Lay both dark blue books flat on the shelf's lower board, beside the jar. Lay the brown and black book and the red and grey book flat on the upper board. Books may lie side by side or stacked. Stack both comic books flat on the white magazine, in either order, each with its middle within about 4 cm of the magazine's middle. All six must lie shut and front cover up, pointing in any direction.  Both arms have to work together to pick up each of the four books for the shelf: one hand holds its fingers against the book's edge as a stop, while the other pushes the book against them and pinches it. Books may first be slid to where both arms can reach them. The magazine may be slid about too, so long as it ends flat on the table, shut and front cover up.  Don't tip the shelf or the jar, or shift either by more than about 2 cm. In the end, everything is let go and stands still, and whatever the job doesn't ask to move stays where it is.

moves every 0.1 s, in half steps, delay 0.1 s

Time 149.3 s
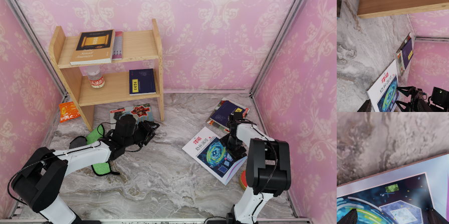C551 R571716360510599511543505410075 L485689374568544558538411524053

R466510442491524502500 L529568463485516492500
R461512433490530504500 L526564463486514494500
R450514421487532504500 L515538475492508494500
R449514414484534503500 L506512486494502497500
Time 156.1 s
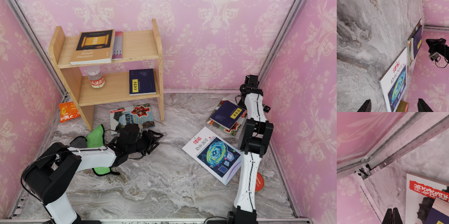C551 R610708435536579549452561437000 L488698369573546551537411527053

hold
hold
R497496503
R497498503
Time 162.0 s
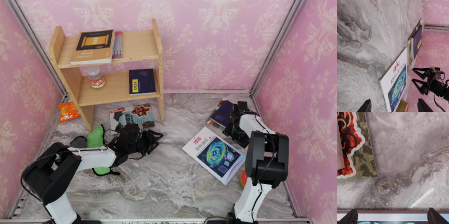C551 R580711375518596519571500430074 L488698369573546551537411527053

hold
R500496503
R500496503
R501496504
R501496504
R501496504
R501496504
R501496504
R501496504
R505512506504502499500
R508528509506504497500
R505536506
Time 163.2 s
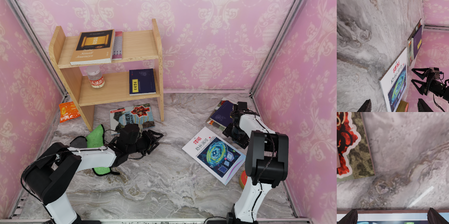C551 R581712375518596519570501428074 L488698369573546551537411527053

R499542496
R495534491
R493524493
R490526492499500499500
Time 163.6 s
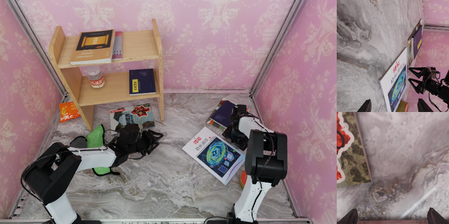C551 R581716375518596519569501428074 L488698369573546551537411527053

R489532488496498501500
R487532474490500504500
R482532462486500505500
R476522452487506506500
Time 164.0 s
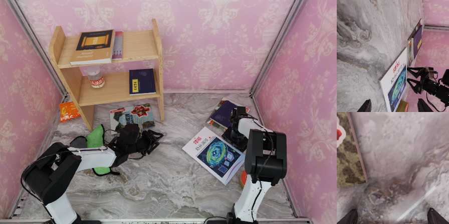C551 R580718374518597518568501427074 L488698369573546551537411527053

R468518437487512506500
R459514421487520506500
R454512404484526506500
R453510403486532505500
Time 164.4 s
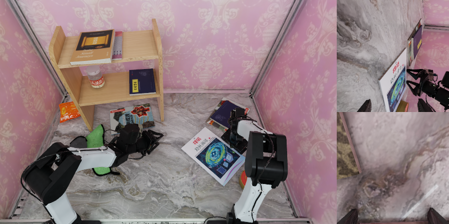C551 R578718369519597517563501422074 L488698369573546551537411527053

R454508404488538505500
R454508410490538504500
R455508414491538502500
R456508418490536501500
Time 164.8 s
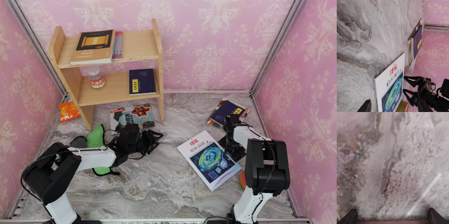C551 R572718360520597513549502413074 L488698369573546551537411527053

R457508423493536501500
R458508427493536501500
R460508429493536501500
R458508433490534501500
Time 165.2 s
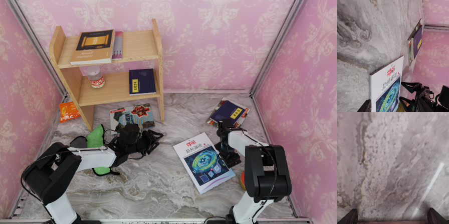C551 R567718354521597511537502407074 L488698369573546551537411527053

R457508434491532502500
R465508440492524500500
R474506445492516500500
R497500455490510495500
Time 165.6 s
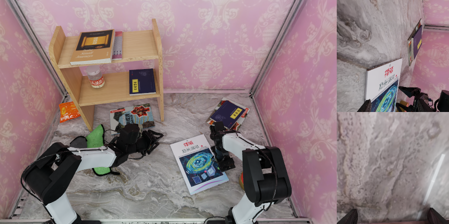C551 R561718349523597508524502403074 L488698369573546551537411527053

R516492461490504492500
R528456480496502493500
R534420502503502492500
R532426538510508493495
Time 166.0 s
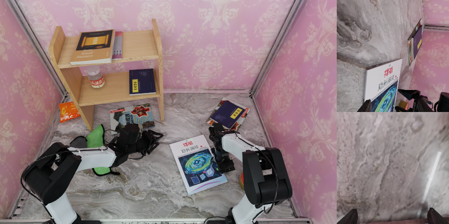C551 R562716347523597505522500402074 L488698369573546551537411527053

R524452565514510495495
R516490566510512496500
R516504566507516496493
R519496577511518498493
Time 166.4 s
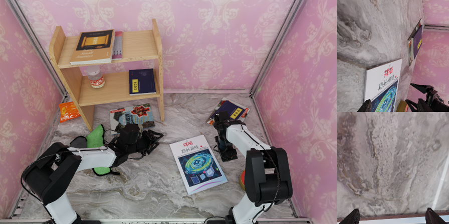C551 R564709359523597511515508401067 L488698369573546551537411527053

R521480589518520500500
R518482565516514499500
R518486559516514499492
R520488560514514501492
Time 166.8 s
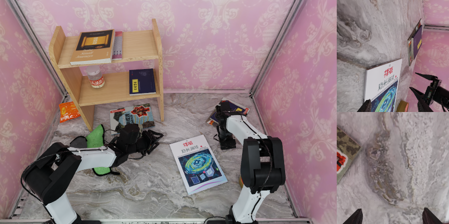C551 R567707370523596517507516402062 L488698369573546551537411527053

R523486579517518501500
R518488562514514501500
R518488562514514501492
R521490562514514501492
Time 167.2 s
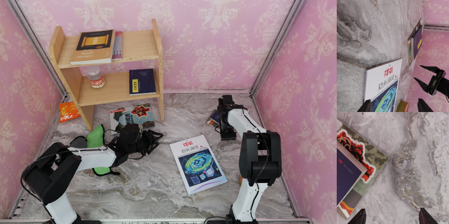C551 R570704382524594523499524403052 L488698369573546551537411527053

R529486579518518502500
R523492558513514502500
R524490559515514502492
R525490564515514502492
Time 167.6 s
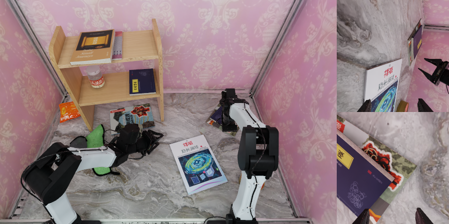C551 R573702391525593528492531405046 L488698369573546551537411527053

R534488580520518504500
R527492562515514502500
R530490560517514501492
R531488561518514502492
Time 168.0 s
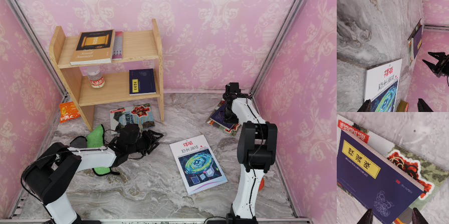C551 R578700402526591534484538409039 L488698369573546551537411527053

R538484578523518501495
R534488561517514501500
R537488559520514501491
R539484559520516501491
